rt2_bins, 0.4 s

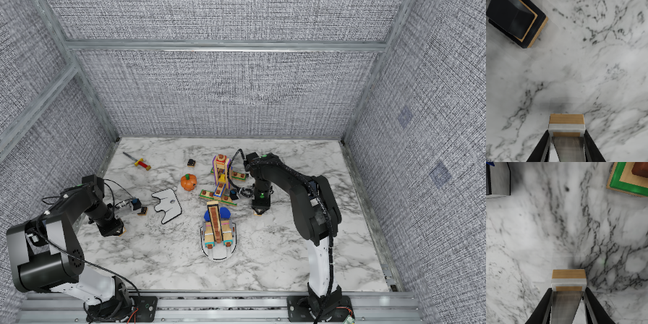R 327 -128 40, -11 4 -99, 99 -6 -11, 30. L 242 385 45, 3 -3 -100, -78 -63 -1, 30. Camera -128 -60 869, 64 -1 -77, 0 -100 1

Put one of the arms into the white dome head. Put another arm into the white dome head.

0 114 132 129 185 135 126 255 123 89 129 82 96 121 255
